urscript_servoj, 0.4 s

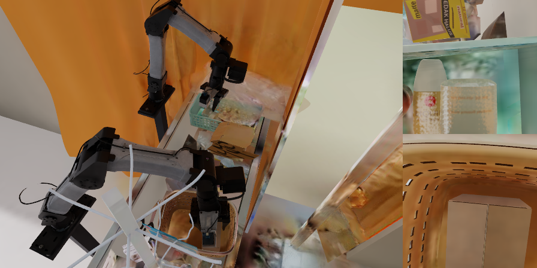R joints 24 130 109 -63 18 94, 446 -167 63, 22 -24 -94, -93 -35 -13, 65. L joints 8 98 65 -65 19 103, 267 291 73, -8 -33 -94, -99 9 5, 31. Camera 519 -435 820, -24 60 -77, 93 37 0
servoj([0.4247, 2.2736, 1.9078, -1.0969, 0.3212, 1.6361]) # right
rq_move(80) # right
servoj([0.1330, 1.7039, 1.1287, -1.1277, 0.3255, 1.7992]) # left
rq_move(172) # left

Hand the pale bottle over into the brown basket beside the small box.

servoj([0.4781, 2.1757, 1.9117, -1.1356, 0.4126, 1.4009]) # right
rq_move(82) # right
servoj([0.1212, 1.6646, 1.3172, -1.4191, 0.3796, 1.6717]) # left
rq_move(201) # left
